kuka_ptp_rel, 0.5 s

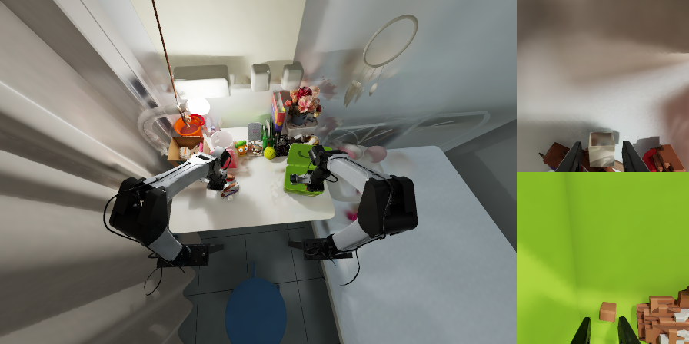R joints 6 103 64 -60 -2 -74, 269 -275 29, -16 2 -99, 97 -17 -16, 25. L joints -25 109 71 -52 0 -101, 304 169 23, -1 1 -100, 97 -24 -1, 35. Camera 51 2 730, 41 -3 -91, -4 -100 2

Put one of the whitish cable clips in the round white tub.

R: PTP_REL {A1 0.19, A2 -2.09, A3 2.73, A4 -4.68, A5 0.26, A6 0.72}
L: PTP_REL {A1 -0.04, A2 0.01, A3 0.07, A4 0.03, A5 0.08, A6 0.06}
L: GRIP(29.4)
